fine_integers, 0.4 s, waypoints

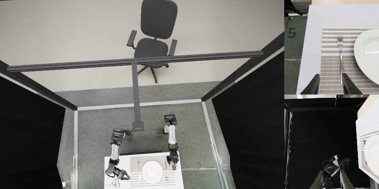R 403 -174 267, 51 86 0, -2 1 -100, 29. L 337 236 135, 72 -3 -69, -3 -100 1, 39. Camera 144 -39 1758, -32 2 -95, 7 100 0
40274,-17381,26669,-15291,4307,-4005,2917,33698,23557,13454,28682,-303,12280,3931

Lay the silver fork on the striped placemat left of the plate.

40278,-17382,26662,-15297,4293,-4014,2954,33870,23538,14441,28407,-389,12782,3994
